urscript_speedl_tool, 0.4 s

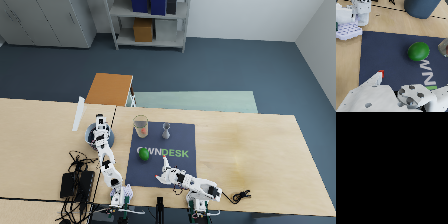R -29 885 225, -68 67 30, 16 -27 95, 92. L -353 882 447, -30 71 63, 95 26 17, 38. Camera 971, 2 83 55, 100 -3 0

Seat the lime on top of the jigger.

speedl(in_tool([0.033, 0.063, 0.105, -0.04, -0.25, 0.10]), a=5) # right
rq_move(50) # right
speedl(in_tool([0.031, -0.008, -0.015, 0.01, 0.01, -0.01]), a=5) # left
rq_move(255) # left
